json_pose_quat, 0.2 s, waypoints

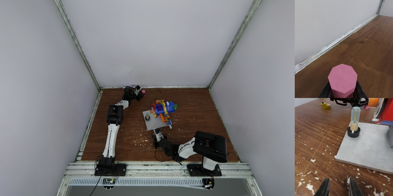R 222 14 54, 78 48 -40, 50 -86 -5, 32. L 655 111 39, 57 -78 -25, -81 -59 0, 33. Camera -130 49 910, 64 2 -77, 0 -100 -2
{"right": {"position": [0.222, 0.014, 0.054], "rotation": [0.161, -0.811, -0.205, -0.524], "gripper": 0.032}, "left": {"position": [0.655, 0.111, 0.039], "rotation": [0.277, 0.706, -0.357, 0.545], "gripper": 0.033}}

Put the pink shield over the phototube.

{"right": {"rotation": [0.166, -0.811, -0.208, -0.522], "gripper": 0.031}, "left": {"position": [0.655, 0.113, 0.073], "rotation": [0.278, 0.705, -0.357, 0.546], "gripper": 0.018}}
